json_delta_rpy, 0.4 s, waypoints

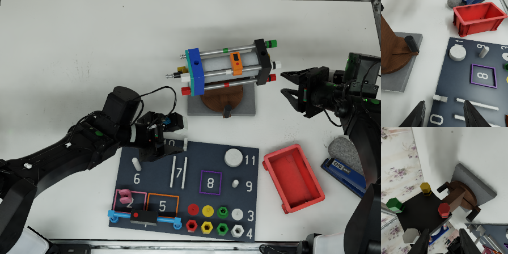R 393 -250 156, 54 61 -58, -66 -11 -74, 35. L 272 4 90, 10 -81 -57, -99 -13 0, 46. Camera -23 -23 990, 34 0 -94, 1 -100 1

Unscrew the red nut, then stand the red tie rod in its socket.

{"right": {"position": {"x": 0.1, "y": 0.0, "z": -1.0}, "rotation": {"roll": 0.0, "pitch": 0.2, "yaw": 0.0}, "grip": 0.40}, "left": {"position": {"x": 27.8, "y": 9.1, "z": 27.6}, "rotation": {"roll": -7.4, "pitch": -24.4, "yaw": -10.0}}}
